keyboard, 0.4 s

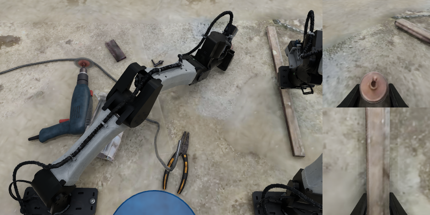R 402 752 490, 1 92 39, 100 0 -2, 31. L 226 757 633, 56 44 70, 78 0 -62, 42. Camera 775, -1 88 47, 100 1 0

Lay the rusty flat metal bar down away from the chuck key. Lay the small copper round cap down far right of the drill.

R> d1 r1 w2 i1 z25 L> f2 z26
